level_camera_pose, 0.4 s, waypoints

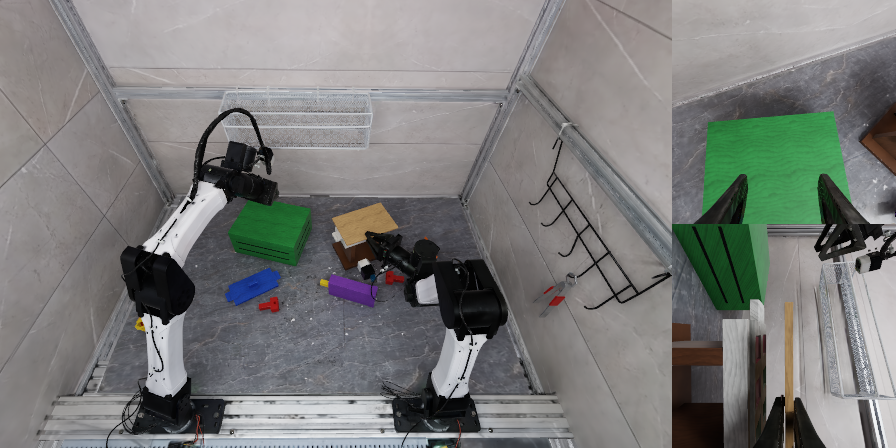R 107 721 568, -73 0 68, -1 -100 -1, 5. L -193 642 669, 24 75 62, 93 0 -35, 50. Camera 877, 1 76 65, 100 -1 0
R527680392427500568499400499005 L452660417524575562593500465050

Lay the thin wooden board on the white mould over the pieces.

R526684391427500568499400499000 L452660417524575562593500464050
